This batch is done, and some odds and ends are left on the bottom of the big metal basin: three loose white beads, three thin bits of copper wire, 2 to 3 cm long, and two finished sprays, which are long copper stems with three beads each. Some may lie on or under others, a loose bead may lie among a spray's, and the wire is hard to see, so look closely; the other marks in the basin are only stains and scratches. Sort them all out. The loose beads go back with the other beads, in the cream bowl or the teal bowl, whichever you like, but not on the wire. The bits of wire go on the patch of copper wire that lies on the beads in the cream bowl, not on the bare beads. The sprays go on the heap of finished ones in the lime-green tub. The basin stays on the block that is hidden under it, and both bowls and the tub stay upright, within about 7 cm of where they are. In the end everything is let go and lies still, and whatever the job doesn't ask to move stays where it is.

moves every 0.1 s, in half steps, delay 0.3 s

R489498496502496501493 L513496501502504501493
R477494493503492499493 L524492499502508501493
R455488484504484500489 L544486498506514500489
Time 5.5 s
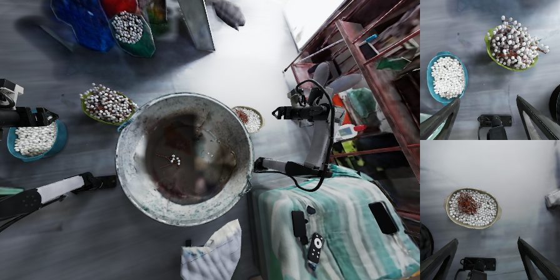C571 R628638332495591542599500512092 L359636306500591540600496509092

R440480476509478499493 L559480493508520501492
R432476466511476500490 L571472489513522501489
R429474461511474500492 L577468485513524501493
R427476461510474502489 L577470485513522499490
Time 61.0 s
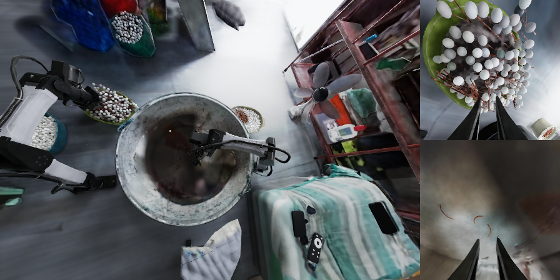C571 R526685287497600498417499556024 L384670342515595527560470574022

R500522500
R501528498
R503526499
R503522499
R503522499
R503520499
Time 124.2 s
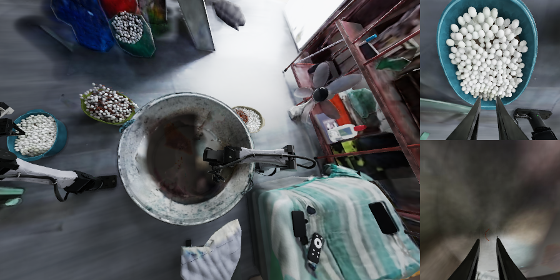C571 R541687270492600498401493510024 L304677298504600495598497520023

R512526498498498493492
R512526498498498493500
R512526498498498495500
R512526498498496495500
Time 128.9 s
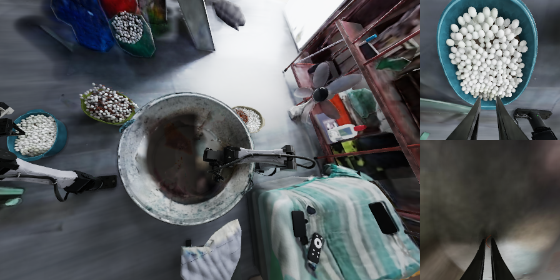C571 R542690270493600497401493508007 L304677298504600495598497520023

R507508498
R507508498
R507508498
R507508498
R507508498
R507508498
R507508498
R507508498
R507508498
R507508498
R507508498
R507508498
R507508498
R507506498
R507504498
R507496498
R505486498
R503466499
R500446500
R489422500
R475402503503500514500
R475420503502500516500
R480444503503500514500
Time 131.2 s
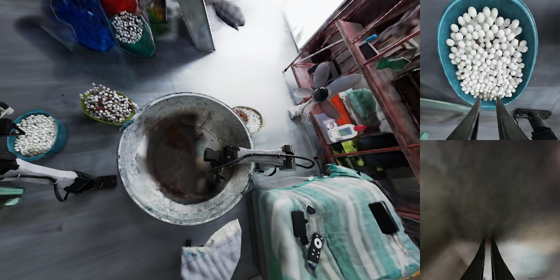C571 R545689269500600496400501508007 L304677298504600495598497520023

R485458500502500512500
R485460500502500512500
R485462500502500512500
R487464501502500512500
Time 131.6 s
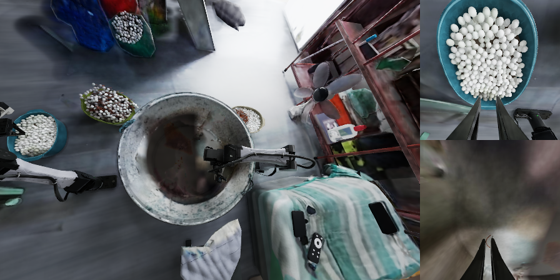C571 R544682269499600496400500508007 L304677298504600495598497520023

R489470500502500512500
R496478500502500507500
R497480501502500507500
R497484501502502507500
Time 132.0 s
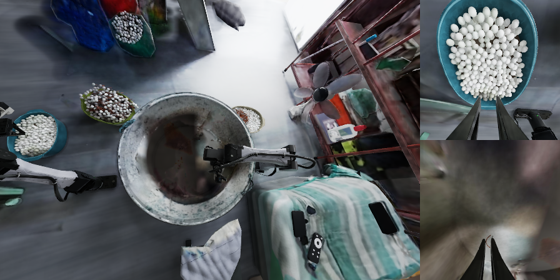C571 R542680270497600496400498508007 L304677298504600495598497520023

R499488502
R499496502
hold
hold
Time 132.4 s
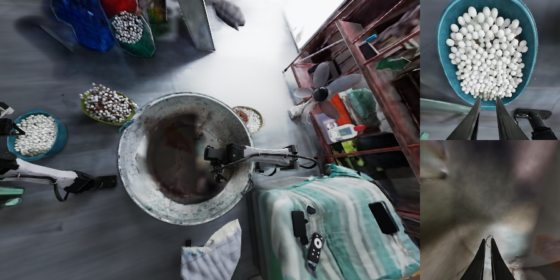C571 R542678270494600497400495508007 L304677298504600495598497520023

hold
R500478504
R499456508502506501500
R492428525503516508500
R492418542506528513500
R495416561506538517500
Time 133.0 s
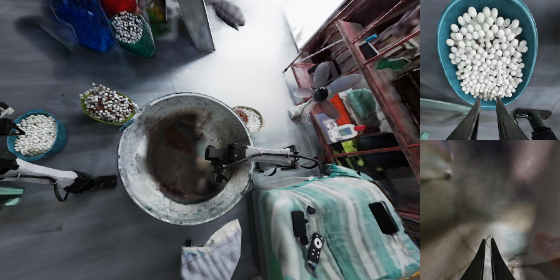C571 R542675270494600497401494508007 L304677298504600495598497520023

R498418570508544523500
R504422572508546524500
R507426574508546523500
R514426574508546523500
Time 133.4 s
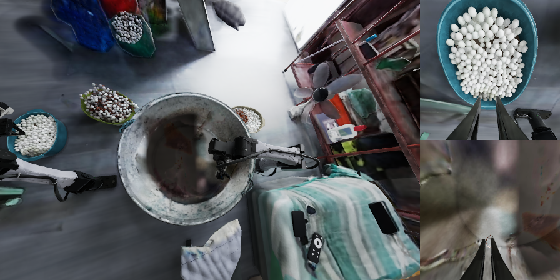C571 R541661276486599500403487521007 L304677298504600495598497520023

R516426575508546524500
R524424576507546526500
R530424576507544526500
R537428575505544526500
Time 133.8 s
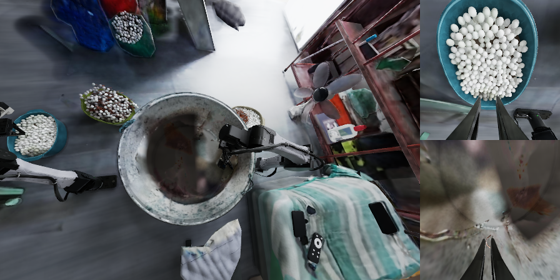C571 R543648288474596509414472542007 L304677298504600495598497520023

R542432573505544526500
R546440568504540523500
R546446563503538520500
R546452559502536518500
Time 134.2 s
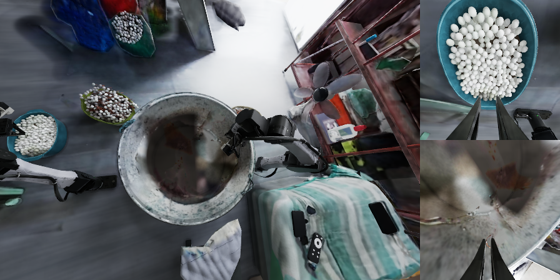C571 R549635300462590521432458559007 L304677298504600495598497520023

R546460557500534517500
R551468557499534514500
R551472555499534514500
R551480555495532513500
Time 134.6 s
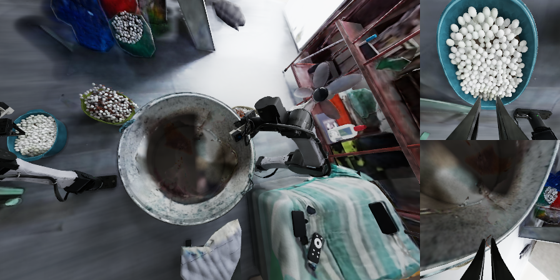C571 R558626311458585532451449570007 L304677298504600495598497520023

R553486556493532512500
R551502557490532509500
R547516555487532506500
R541534555482532502500
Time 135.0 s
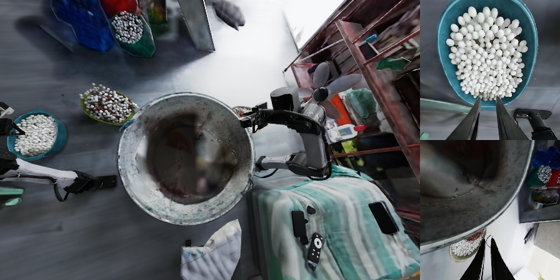C571 R568621321460582542470445578007 L304677298504600495598497520023

R536550557477530499500
R531570557471528497500
R529584557468528494500
R525592551464526492500
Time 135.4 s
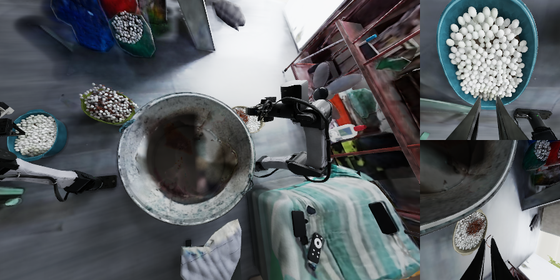C571 R578621329466582547487447584007 L304677298504600495598497520023

R524594548464526492500
R525598546464526492500
R526600543464526492500
R527600541466524493500
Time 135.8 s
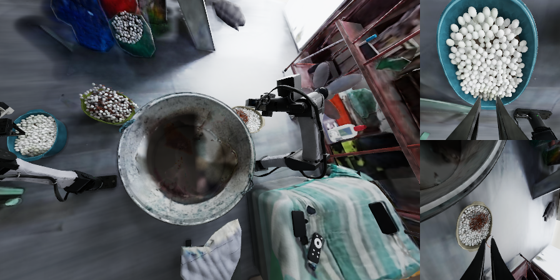C571 R584630337475588541499457590007 L304677298504600495598497520023

R527602541466524493500
R526602538467526491500
R524604537467526491500
R525606534468526489500
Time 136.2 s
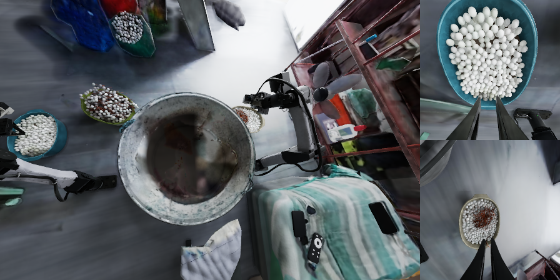C571 R589642343484594531510471595007 L304677298504600495598497520023

R528608533468526487500
R528608528469526486500
R529610524471526486500
R529612520474526485500
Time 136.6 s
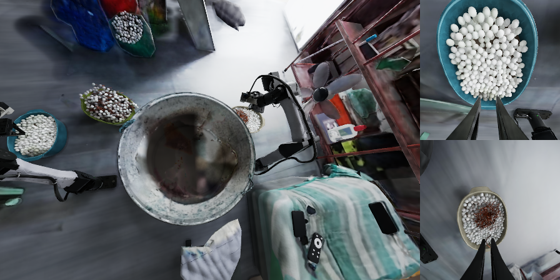C571 R593654348491598519521484596007 L304677298504600495598497520023

R527608513475522486500
R521586506478516489500
R518576503482514491500
R514572501486512492500
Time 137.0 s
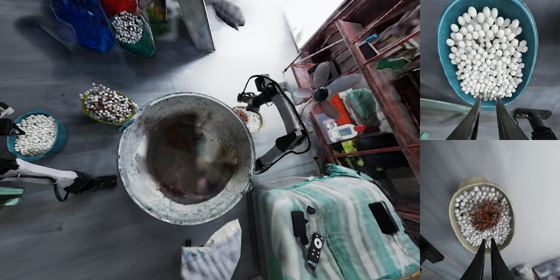C571 R596668352498600508531493595007 L304677298504600495598497520023

R513572499486510492500
R514562497485508494500
R512558496487506495500
R512554498489504496500
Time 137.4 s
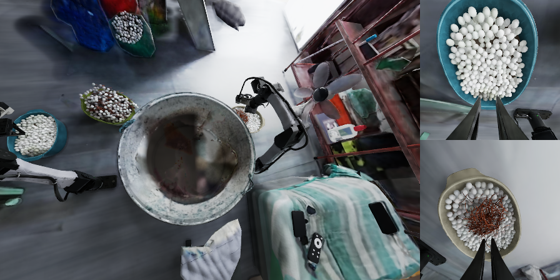C571 R598675353501600504537496593007 L304677298504600495598497520023

R511556494487504495500
R511554494487504495500
R511552494489504496500
R511552494489504496500
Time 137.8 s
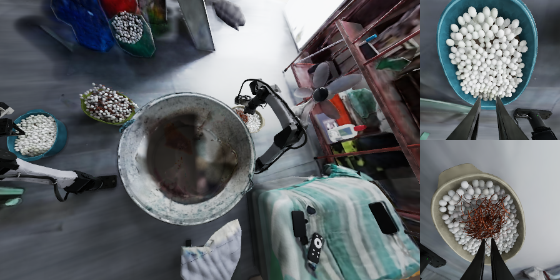C571 R598679354502600503538497592007 L304677298504600495598497520023

R511552494489504496500
R511548494489504496500
R511544494489504496500
R509540493489502496500
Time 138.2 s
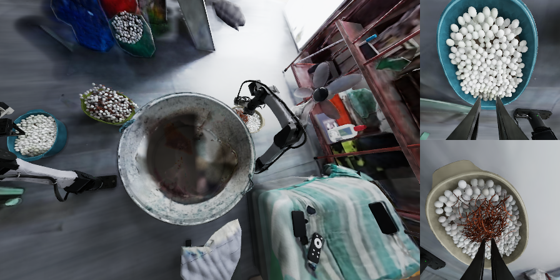C571 R598682354502600502538497592007 L304677298504600495598497520023

R509538493489502496500
R509538493489502496500
R509538493489502496500
R509532495491502496500
R505516498
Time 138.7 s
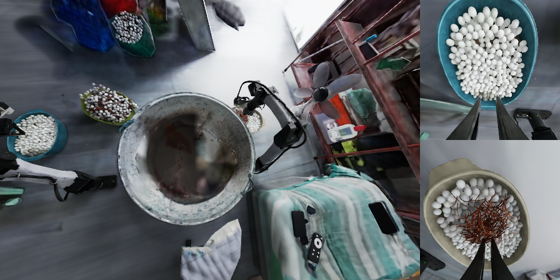C571 R598683353502600501539498592007 L304677298504600495598497520023

R503504499
hold
hold
hold
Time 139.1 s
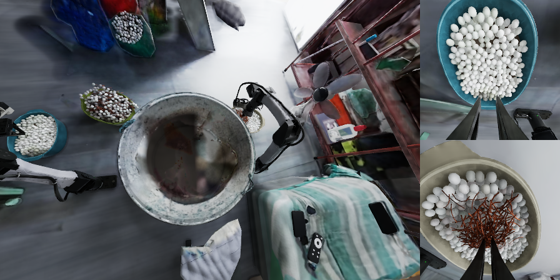C571 R599687353504600497540501592007 L304677298504600495598497520023

hold
R500500500500500500518
R500500500500500500518
R500500500500500500510
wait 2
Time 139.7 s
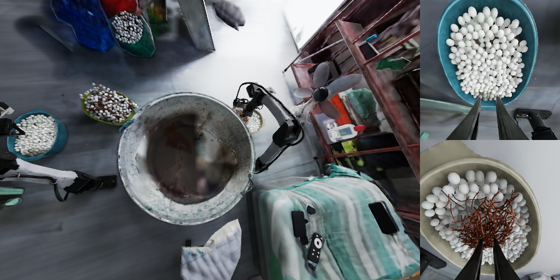C571 R600687353504600497540501592019 L304677298504600495598497520023

hold
R500488500
R500476500
R499452502
R498428510
R496422516508500501500
R496430516507500503500
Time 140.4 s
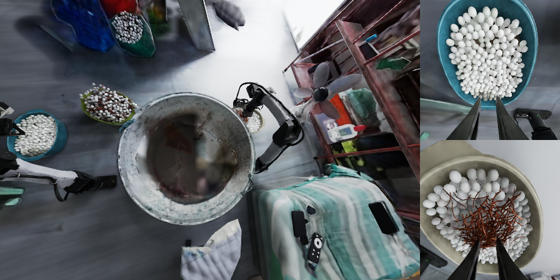C571 R600686352505600495540503592024 L304677298504600495598497520023

R496456511
R496476511
R497490507
R498490506
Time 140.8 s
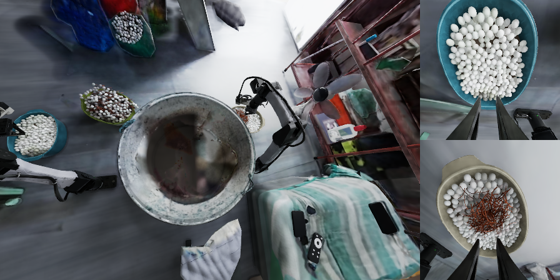C571 R600676352504600497540501592024 L304677298504600495598497520023

R498490506
R496488505
R496490505
R497496503
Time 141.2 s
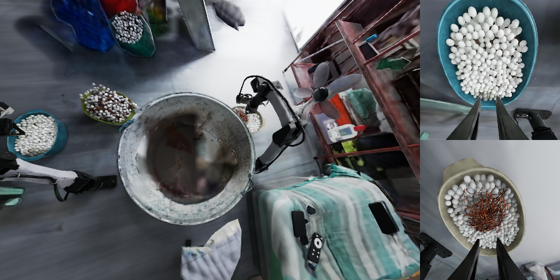C571 R600675353504600497540501592024 L304677298504600495598497520023

hold
hold
hold
hold
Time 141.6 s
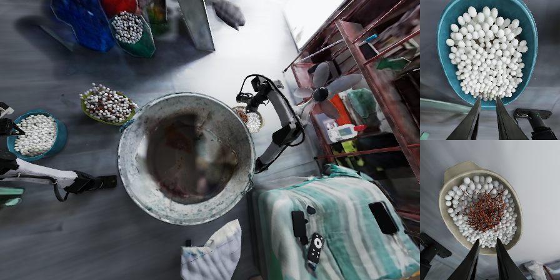C571 R600673353504600498540500592024 L304677298504600495598497520023

hold
hold
hold
hold
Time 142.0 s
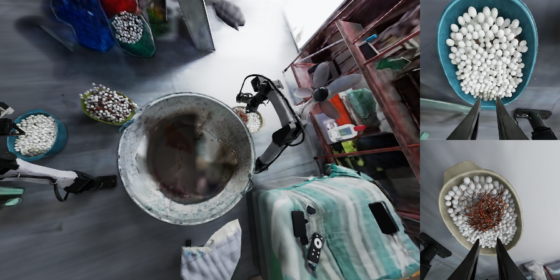C571 R600674353504600498540500592024 L304677298504600495598497520023

hold
hold
hold
hold
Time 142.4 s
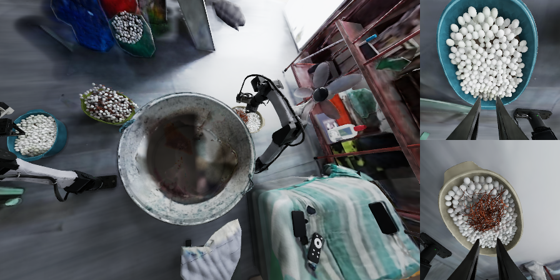C571 R600674353504600498540501592024 L304677298504600495598497520023

hold
hold
hold
hold
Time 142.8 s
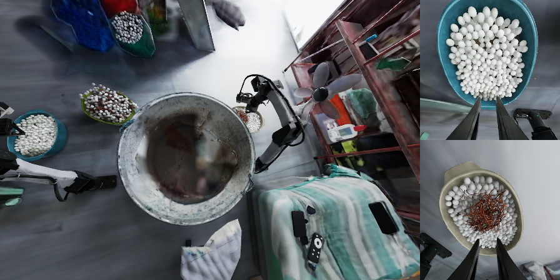C571 R599674353504600498540501592024 L304677298504600495598497520023

done
